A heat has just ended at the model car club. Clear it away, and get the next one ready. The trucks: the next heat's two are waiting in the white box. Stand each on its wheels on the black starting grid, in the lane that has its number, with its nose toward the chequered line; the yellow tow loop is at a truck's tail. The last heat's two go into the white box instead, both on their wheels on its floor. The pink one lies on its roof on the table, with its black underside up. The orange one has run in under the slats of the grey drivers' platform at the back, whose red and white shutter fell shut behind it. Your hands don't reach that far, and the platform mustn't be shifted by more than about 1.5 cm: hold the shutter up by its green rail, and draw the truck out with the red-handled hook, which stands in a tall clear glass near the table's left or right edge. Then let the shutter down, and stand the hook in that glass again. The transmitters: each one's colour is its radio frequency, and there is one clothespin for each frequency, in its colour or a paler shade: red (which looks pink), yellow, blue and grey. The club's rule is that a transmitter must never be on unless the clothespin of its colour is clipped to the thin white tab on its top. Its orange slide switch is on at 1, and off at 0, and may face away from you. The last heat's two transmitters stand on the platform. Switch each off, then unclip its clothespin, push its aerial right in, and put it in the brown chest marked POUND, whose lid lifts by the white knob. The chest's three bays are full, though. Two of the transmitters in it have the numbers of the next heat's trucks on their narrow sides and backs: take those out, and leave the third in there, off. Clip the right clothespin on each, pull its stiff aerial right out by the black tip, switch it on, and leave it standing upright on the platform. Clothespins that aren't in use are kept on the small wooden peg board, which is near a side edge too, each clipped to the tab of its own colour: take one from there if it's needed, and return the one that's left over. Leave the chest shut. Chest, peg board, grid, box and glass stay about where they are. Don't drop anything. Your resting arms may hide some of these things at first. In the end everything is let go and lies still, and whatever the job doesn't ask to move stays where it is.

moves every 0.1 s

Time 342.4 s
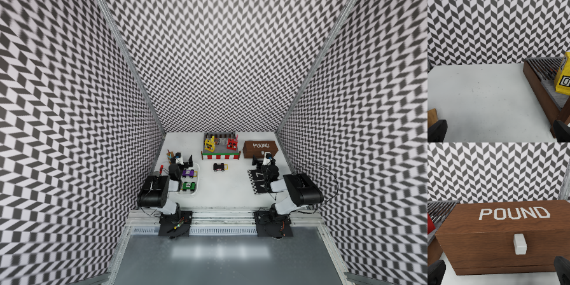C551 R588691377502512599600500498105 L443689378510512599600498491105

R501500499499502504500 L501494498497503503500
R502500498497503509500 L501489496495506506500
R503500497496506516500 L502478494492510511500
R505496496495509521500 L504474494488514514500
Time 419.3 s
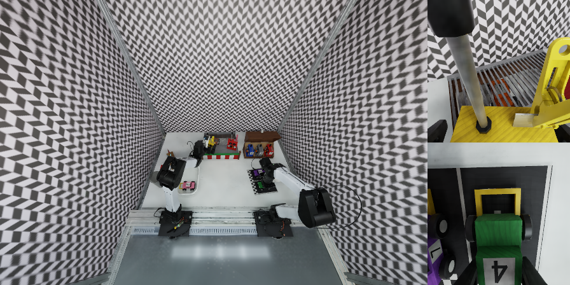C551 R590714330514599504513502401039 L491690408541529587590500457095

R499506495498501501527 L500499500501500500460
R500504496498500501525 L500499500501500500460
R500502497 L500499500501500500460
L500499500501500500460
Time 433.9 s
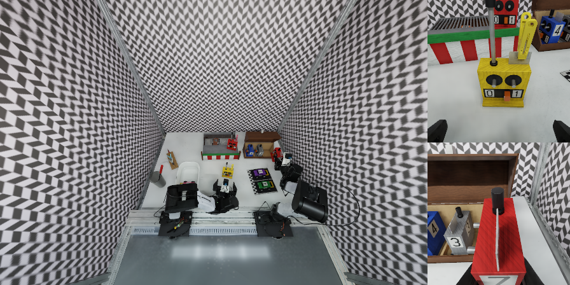C551 R619688371505520598600497496034 L520703332519529594598500480105

R501513474492502505490
R508516486491506506490
R516519492490510506490
R528521498490516507490
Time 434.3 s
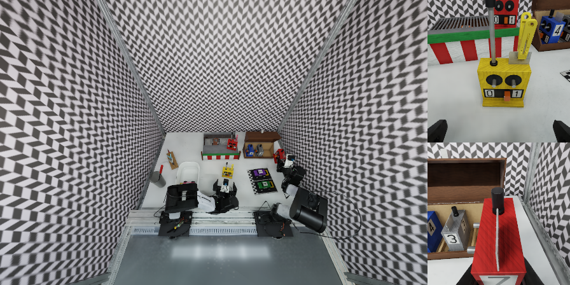C551 R622687367510521597599497490034 L520703332519529594598500480105

R539519502492522506490
R545523506493525506490
R547529507494526506490
R536523504496520504490
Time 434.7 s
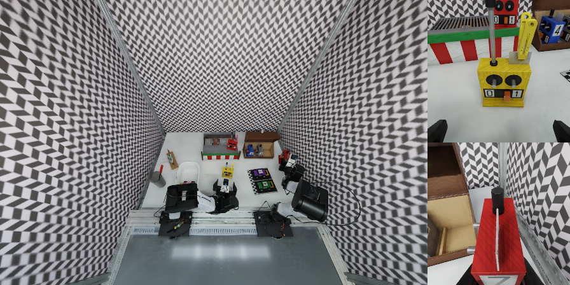C551 R633694369530529591595498469034 L520703332519529594598500480105

R532520504498518503490
R527514505501515502490
R526515508501513501490
R521516506501511502490
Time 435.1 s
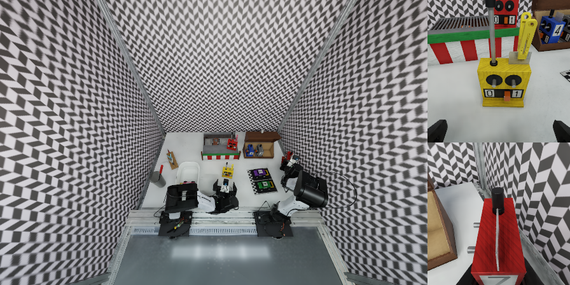C551 R641700371542530586590498456034 L520703332519529594598500480105

R514510504501508502490
R510507505501506501490
R508507506501504501490
R506510507500503502490
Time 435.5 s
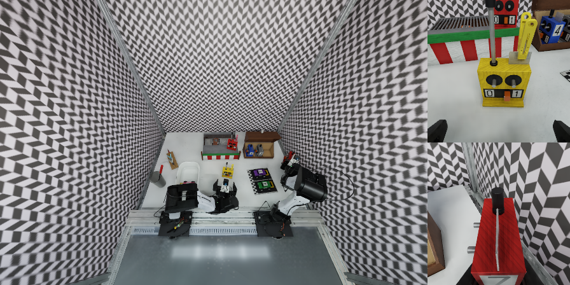C551 R645701372547528584588498452034 L520703332519529594598500480105

R504513506499502503490
R503513506498501503490
R503513506498501503490
R503514506498501503490
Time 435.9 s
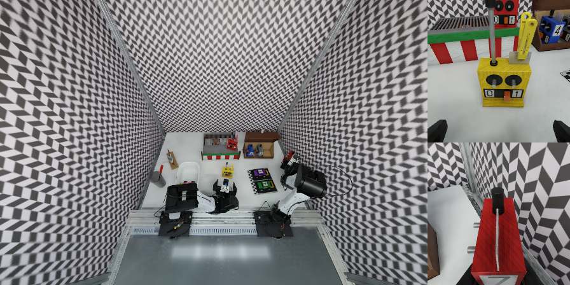C551 R646702374548528584587498451034 L520703332519529594598500480105

R502513504498501503490
R500512502498501503490
R499509501498501503490
R499509500498501503490
